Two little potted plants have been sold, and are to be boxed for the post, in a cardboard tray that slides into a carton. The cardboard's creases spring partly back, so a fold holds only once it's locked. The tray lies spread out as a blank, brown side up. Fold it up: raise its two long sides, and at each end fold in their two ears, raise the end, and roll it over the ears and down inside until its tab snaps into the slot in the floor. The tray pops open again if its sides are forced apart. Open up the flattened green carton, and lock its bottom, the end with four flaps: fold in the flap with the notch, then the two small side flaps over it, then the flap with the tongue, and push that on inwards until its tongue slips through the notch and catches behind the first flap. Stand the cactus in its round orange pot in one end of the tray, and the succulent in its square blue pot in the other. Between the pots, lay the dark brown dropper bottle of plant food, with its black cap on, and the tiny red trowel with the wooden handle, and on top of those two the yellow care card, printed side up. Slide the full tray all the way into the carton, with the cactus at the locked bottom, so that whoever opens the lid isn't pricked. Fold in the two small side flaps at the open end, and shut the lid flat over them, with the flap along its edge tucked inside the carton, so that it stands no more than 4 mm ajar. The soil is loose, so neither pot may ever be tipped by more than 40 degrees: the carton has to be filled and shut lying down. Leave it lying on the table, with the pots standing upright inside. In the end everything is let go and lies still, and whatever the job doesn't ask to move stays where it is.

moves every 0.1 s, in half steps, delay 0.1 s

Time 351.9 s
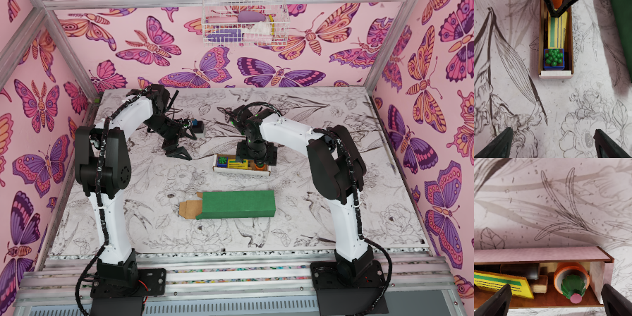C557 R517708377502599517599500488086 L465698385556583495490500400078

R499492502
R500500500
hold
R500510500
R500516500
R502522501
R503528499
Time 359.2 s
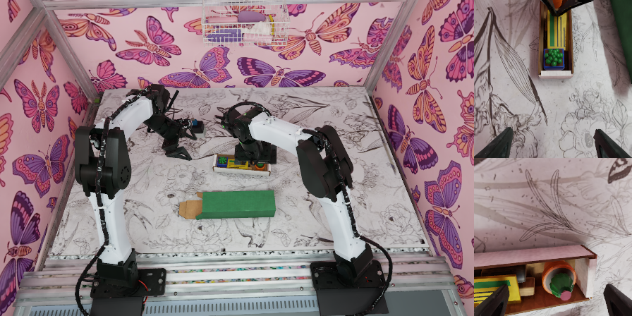C557 R520709377521596516598481490088 L465698385556583495490500400078

R503506499
R503506499
R503506497
R503506497
R503504499
R503504499
R503504499
R501504498
R501504498
R501504498
R501504498
R501504498
R501504498
hold
R506504500
R513504500
R517504500
R520502499
R523502500
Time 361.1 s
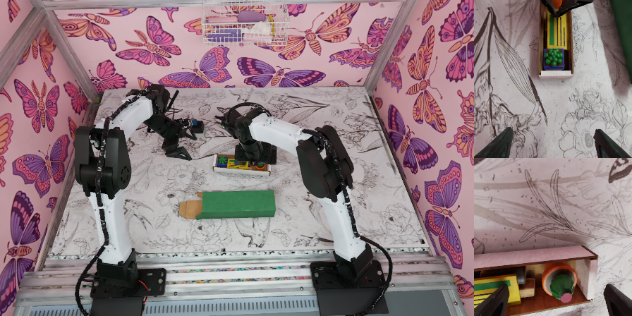C557 R520709377520596517598481489088 L465698385556583495490500400078

R527502501
R531502503
R537502503495498496500
R536500500496498494500
R534500499496500492500
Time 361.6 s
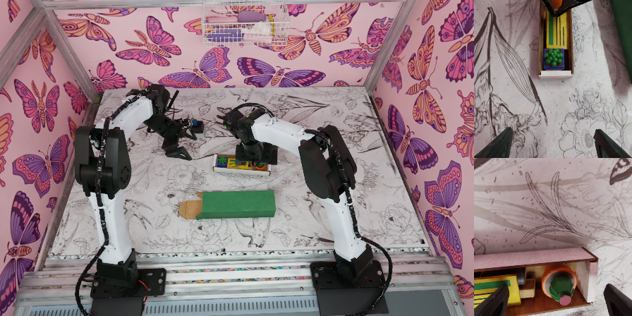C557 R520709377518597518598484490088 L465698385556583495490500400078

R533500497494500492500
R532500494494500492500
R532500494494500492500
R532500494494500492500
R532500494494500492500
R532500494494500492500
R532500494494500492500
R532500494494500492500
R532500494494500492500
R532500494494500492500
R530500494494500492500
R530500494494500492500
R532498494494500492500
R530496494494500492500
R530496494494500492500
R530494494494500492500
R531494492494500492500
R531492492494500492500
R531492492494500492500
R531492492494500492500
R531492492494500492500
R531492492494500492500
R531492492494500492500
R531492492494500492500
R531492492494500492500
R531492492494500492500
R531492492494500492500
R531492492494500492500
R531492492494498492500
R531492492494500492500
R531492492494500492500
R531492492494500492500
R531490492494500492500
R531490492494500492500
R531488492494500492500
R531488492494500492500
R531486492494500492500
R531484492494500492500
R531484490494500492500
R531482490494498492500
R531482490494500492500
R531480490494500492500
R531480490494500492500
R531480492494498492500
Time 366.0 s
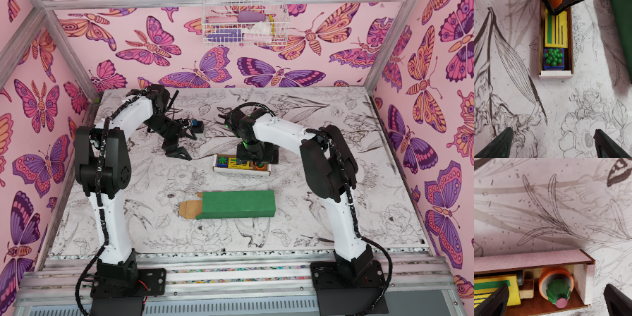C557 R521709378518597518598484489088 L465698385556583495490500400078

R531480492494498492500
R531480492496498492500
R526482492496500494500
R512484496
R496484501
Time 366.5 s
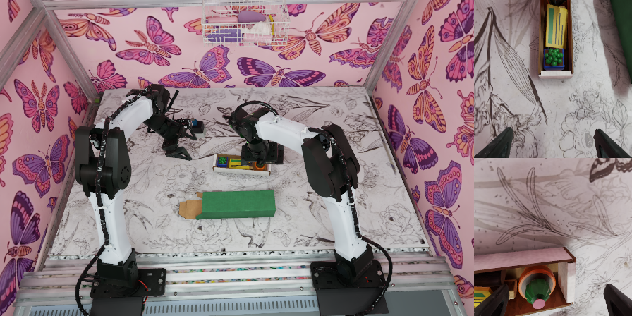C557 R526709376523596514597478489088 L465698385556583495490500400078

R480484508506496506500
R477484511507498509500
R479484512507498509500
R479484512507498509500
R480488510508498507500
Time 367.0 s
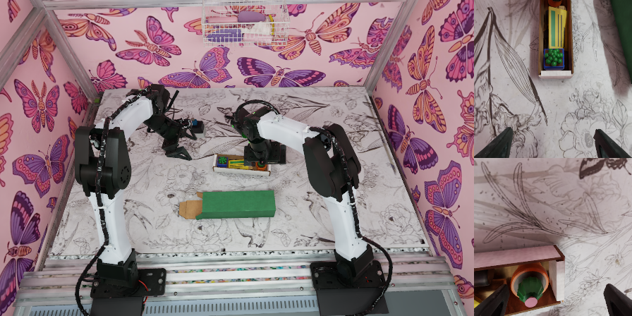C557 R527708376524596513597477490088 L465698385556583495490500400078

R485494507504500506500
R490498505
R497502503
R500504500
R501506496
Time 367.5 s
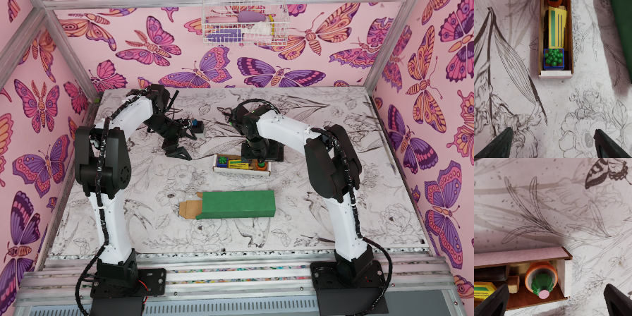C557 R525706377522596517597480490088 L465698385556583495490500400078

R501506496
R503506497
R503506497
R503506497
R504506499
R503506499
R503506499
R506484496502500511500 L509500499497486503500
R511464493504500525500 L520500499494470506500
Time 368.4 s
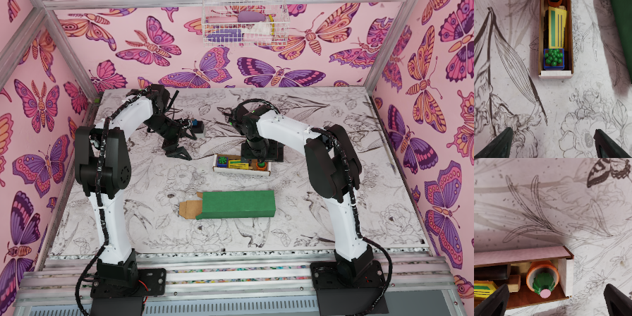C557 R525706377521596516598481490088 L465698385556583495491500400078

R527456490506498536500 L526498499492458510492
R537444496512498543500 L532490505494452511492
R542458502515496546486 L534488512496448511491
R539478503515494548486 L531492515495444513495
R537492505515490548477 L528496516495442515493
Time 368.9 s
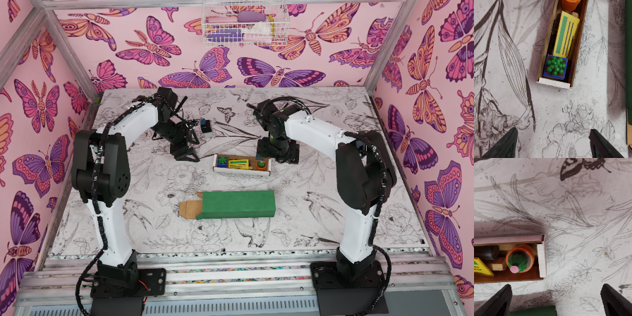C557 R535700373502598518599501486079 L470698382552585501514493401068

R533494508515490548485 L528496516495440515495
R510488512514488537492 L528494516495440513493
R490484516515488524500 L526494516495438513500
R478486515512486515500 L524492515497438514494
R478490507509488510500 L524494515497440514500
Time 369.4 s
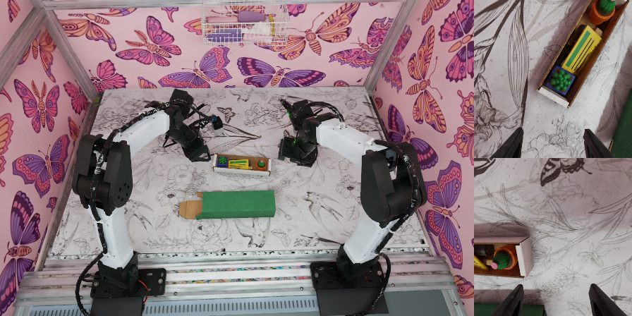C557 R543700373483596522597521485060 L477698381542590509545488412057

R486492504507492505500 L524492515497440514493
R489494502507494505500 L524492515497438514495
R490494503506494502500 L524490517497438514493
R493494502504496501500 L524488521500438513495
R497496503 L524490521500438513500
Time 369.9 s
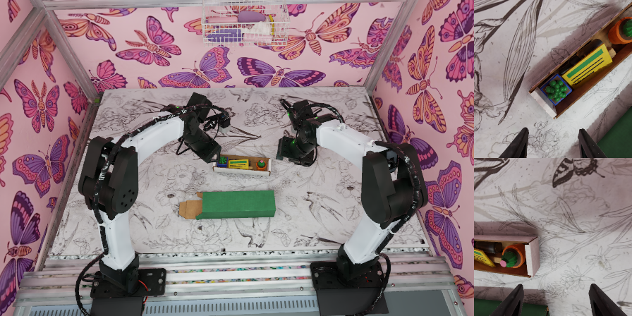C557 R541699374479595523596524489060 L483698379530594515572488431047

L524502517495438515500
L522516514492438516500
L519526511490440517500
L512532508491440518500
L507532509491440518500
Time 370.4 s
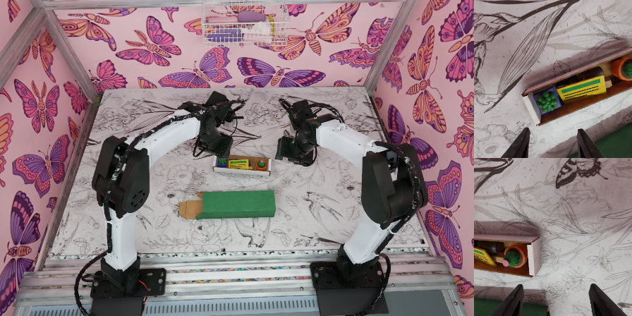C557 R541699374479595524596524490060 L490697380519596519591490459045

L502536511493440519500
L498538512493442519500
L492540512497458516500
L490536511500472513500
L490532511503484510500
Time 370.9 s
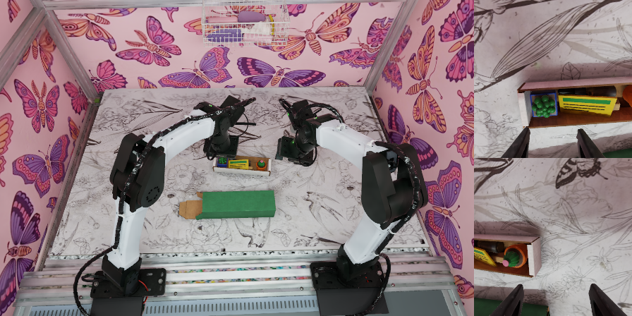C557 R541699374479595524596524490060 L491703380507598516599495488045

L493532513504492508500
L494538511504494508500
L494542511503496510500
L494540511503496510500
L495534513504498508500
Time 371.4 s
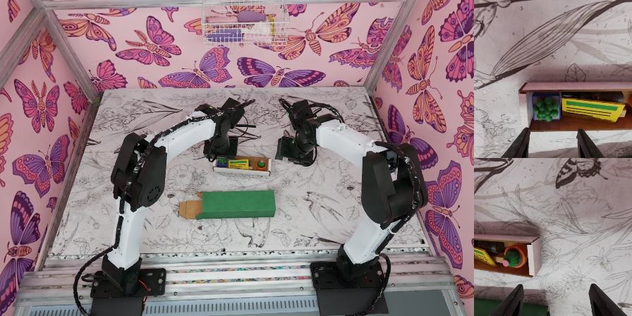C557 R541699374479595524596524490060 L491704380506598516600495492045

L494528511504498508500
L494524511504498508500
L494524511504498508500
L494524511502498507500
L495522507502498507500
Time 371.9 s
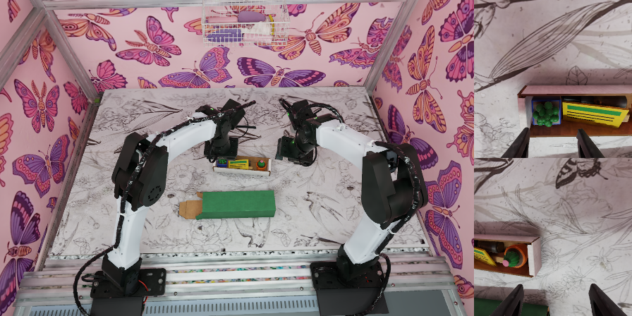C557 R541699374479595524596524490060 L491706380506598517600496492045

L496514505
L499504504
hold
hold
hold
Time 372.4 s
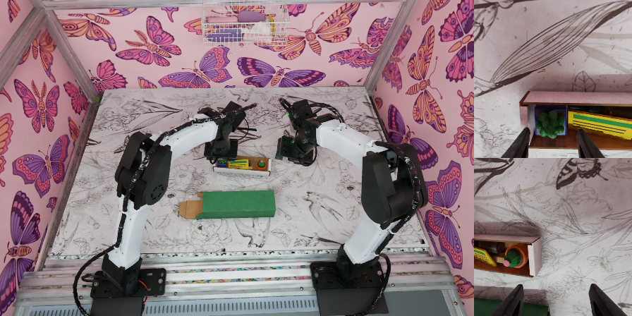C557 R541699374479595524596524490060 L490709382502598518600499493045

hold
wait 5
L494498498496500501510
L488498498489500500510
L482498498485500501517
L478496496483500500512
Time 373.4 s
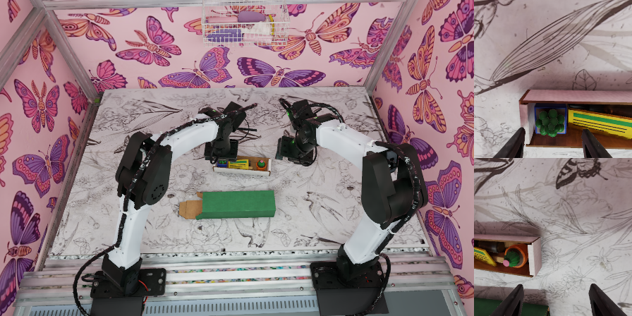C557 R541699374479595524596524490060 L490709381501599516600500493057

L474496495481500500518
L470496494481502500512
L479498494485502499507
L486498491487502500500
L494506492492502499500
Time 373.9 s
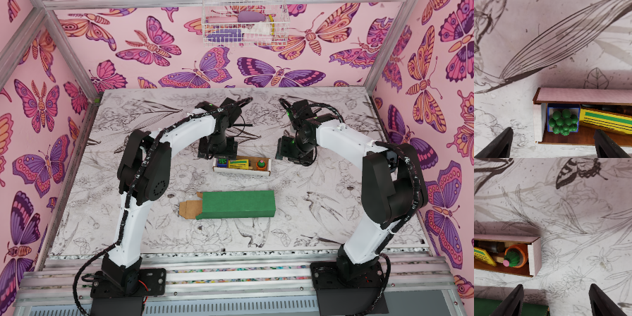C557 R541699374479595524596524490060 L486709381500600509600500494078

L497514497494502498500
L497522497494502498500
L496530499495502496500
L495528496494502498500
L495520496
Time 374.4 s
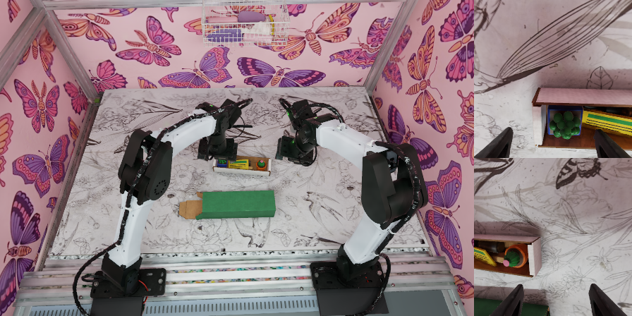C557 R541699374479595524596524490060 L486710381500600508600500493078

L491512501
L487508500
L483508500
L479506499
L480502501
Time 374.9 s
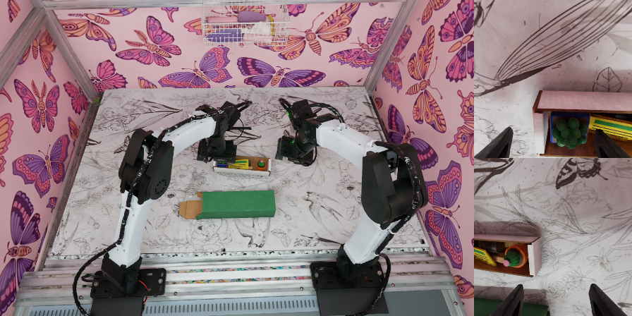C557 R541699374479595524596524490060 L485713380499600506600501493078

L482500502
L487496502
L491494501
L494500500
L494504498
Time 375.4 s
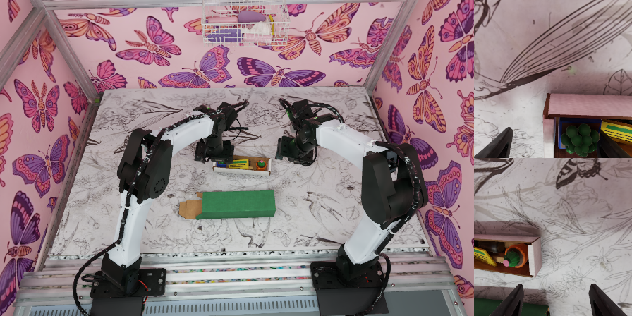C557 R541699374479595524596524490060 L483714381499600506600501493078

L494506498
L496508501
L497508503
L497508501
L496506501
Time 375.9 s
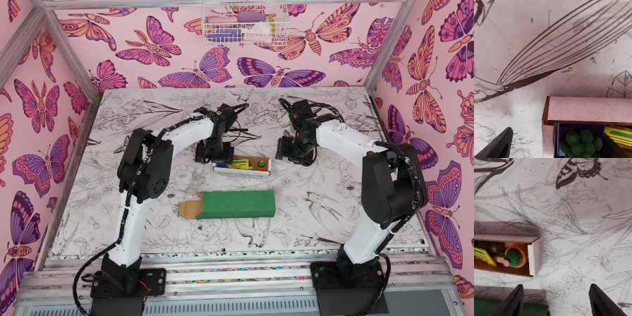C557 R541699374479595524596524490060 L483716381499600506600501493078

L496506499
L496504499
L494504498
L494504498
L494504498
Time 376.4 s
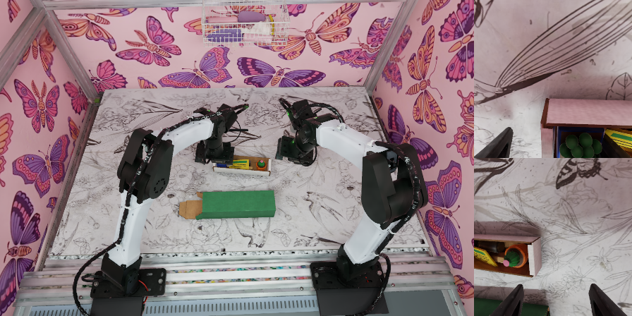C557 R541699374479595524596524490060 L483716381500600507600501493078

L496500499
hold
hold
hold
hold
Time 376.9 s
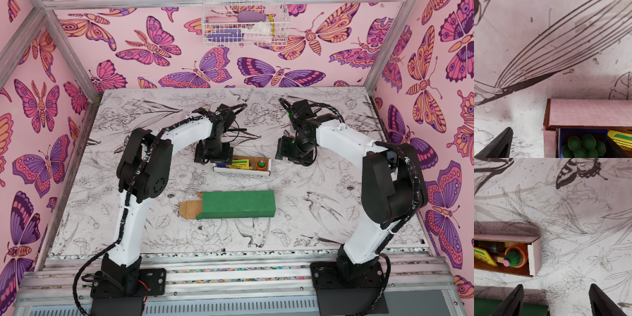C557 R541699374479595524596524490060 L483717381501600505600499493078

hold
L504498499
L509498499
L513498498
L520498499
L521496501
L525496501
L528496499
L529496497
L522498497
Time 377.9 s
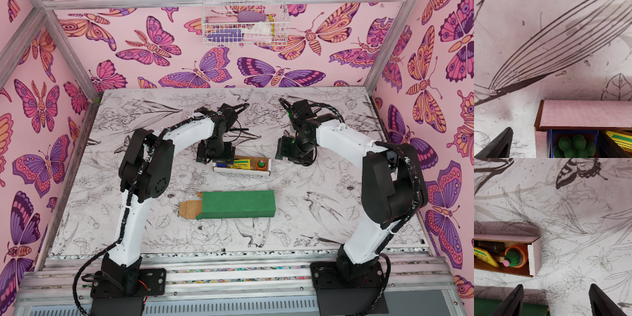C557 R541699374479595524596524490060 L485716381501600505600499493078

L518498498
L511498498
L511498500
L511498500
L513498500
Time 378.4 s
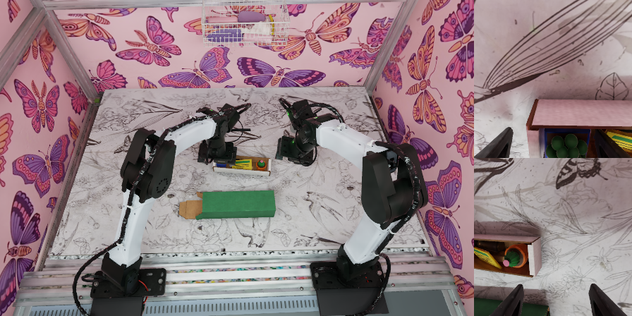C557 R541699374479595524596524490060 L486716381501600505600499493078

L511500500
L507500498
hold
hold
hold
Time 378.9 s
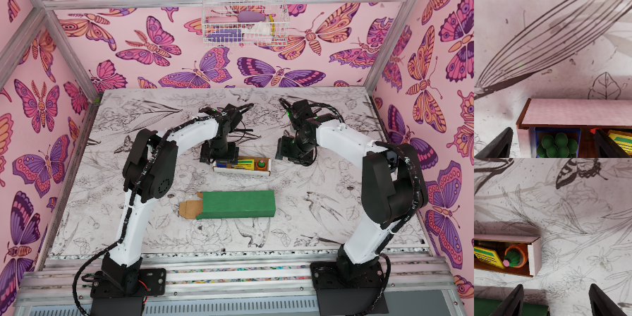C557 R541699374479595524596524490060 L488716381501600505600499493078

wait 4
L499494502
L499488502
L499482502
L500480500
L496470499504500499500
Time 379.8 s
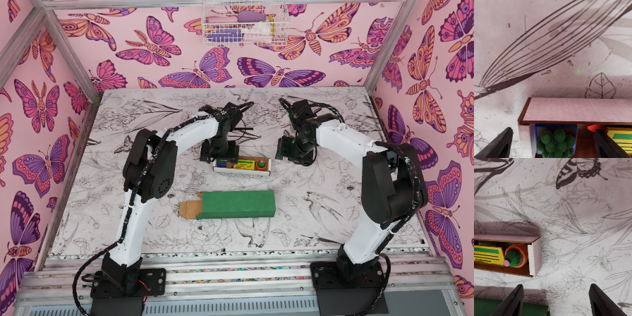C557 R541699374479595524596524490060 L488715381501600505600499493078

L494460498509500499500
L492450497511500500500
L490436499515500499500
L492440499515500499500
L492452497511500498500
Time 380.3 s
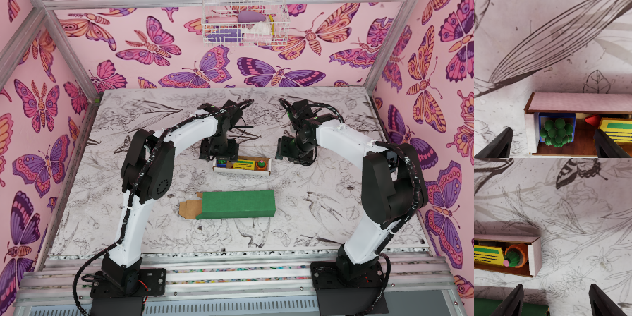C557 R541699374479595524596524490060 L488712381501600507600499493078

L495470496509500499500
L493480495
L495480496
L497476501507500498500
L501474504507500498500
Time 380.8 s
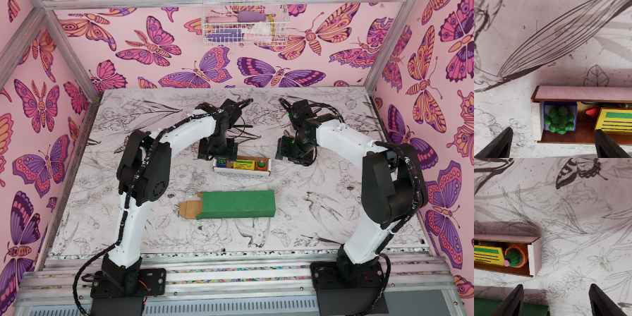C557 R541699374479595524596524490060 L487709380501600509600500493078

L502482505
L501492503
hold
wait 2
R497494490506484502500 L500498500
R493488478510470501500 L497496501
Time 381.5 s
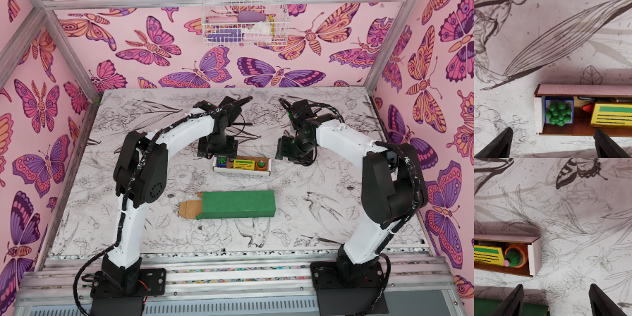C557 R541699374479595524596524490060 L487706381501599512600499493078

R492484469514456503500 L497492501501506498500
R489484464516448502500 L497488501503514497500
R487488464518444502500 L497486501507528492500
R486490463518442502500 L497486501508542488500
R486490463518440504500 L501488504510550484500
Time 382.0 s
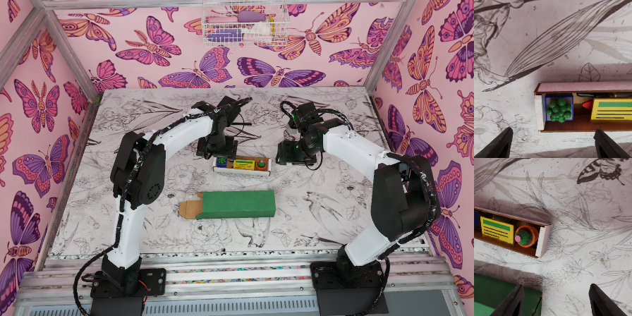C557 R540695369471592526595525515060 L487704380503599514599499486078

R485490465518440504500 L506488508510554483500
R484492462518440504500 L505490510510556483500
R486496461518440502500 L507488511511558481500
R487498459518440502504 L507488509511560481500
R488500457516440503500 L510486508514562479500
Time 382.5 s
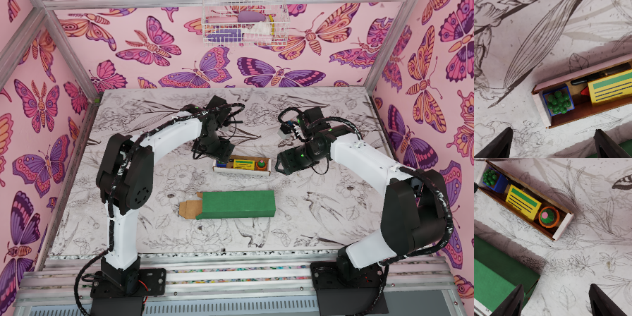C557 R539691362461589525584523549061 L485702380514598517590494457078

R488502455516440503507 L511486506514562479500
R488506451516440503505 L511486504514562479500
R489510447514440503507 L511486506514562479500
R490512445514440503500 L509486505514562479500
R489514447513440505506 L508488503512562479500
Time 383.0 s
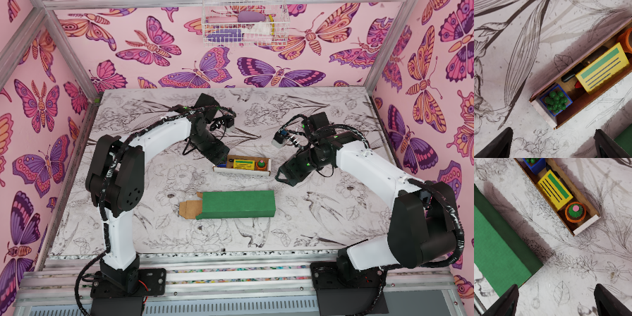C557 R538690356453586520563517576071 L484701381528595517570492429078

R490518445513438505500 L508488501513562477500
R490520445513438505506 L507490498513562477500
R490520445513438505500 L506492496513562477500
R490518445511442504507 L506494496513562477500
R491518448511446506505 L506498494510558478500
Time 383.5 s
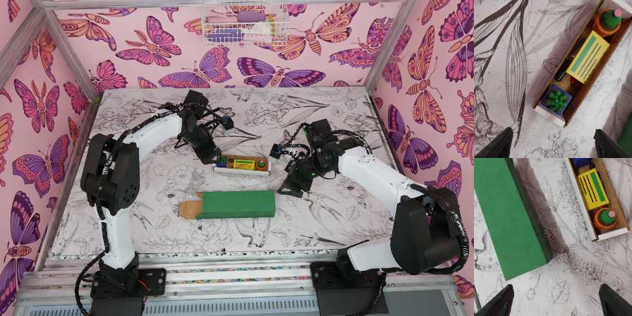C557 R537692349447584512533508594080 L483699382540591512543493410078

R493516453507456505500 L508502494507548481500
R493516455504460506500 L508506494504542482500
R493514459504464506500 L510508495502538484500
R493514459502466505500 L509512499499536485500
R494514457502468505500 L507514498499534485500
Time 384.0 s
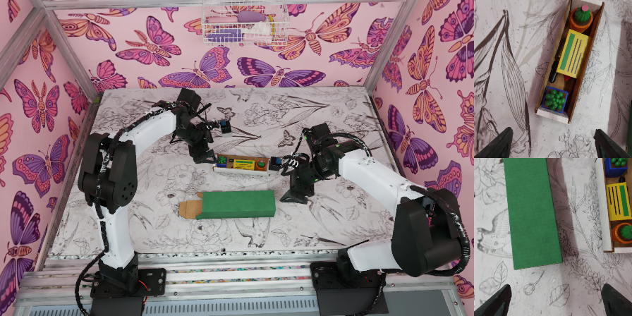C557 R537693345444583505510500599084 L483698382548587508519499402078

R494512464499476504500 L508514496496526486500
R496512469496482505500 L505516493497532484500
R497510473494488504500 L504516495500542483500
R496510475492492504500 L503516497498536482500
R496510475490494503500 L505514493496524486500
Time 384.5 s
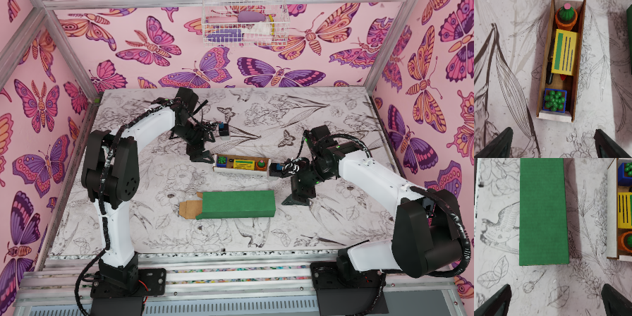C557 R537694343443582503500496600084 L482699382552586503501503400078

R496510475490496503500 L508512490494514487500
R497510480492496504500 L510510491491510488500
R497506484495496502500 L509510493491508490500
R496502492 L509510493491506490500
L508510494491504490500
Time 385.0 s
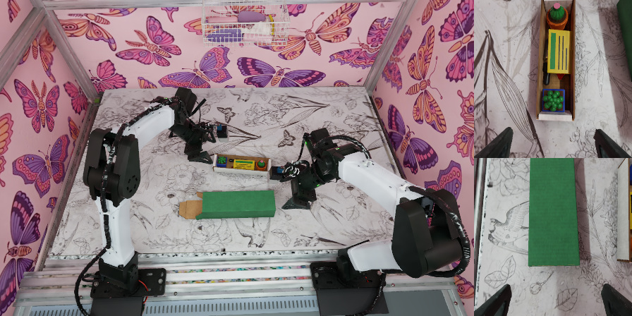C557 R537695341442582499498500600084 L482699382554584499493503400078

L505506498494502494500
hold
hold
hold
hold
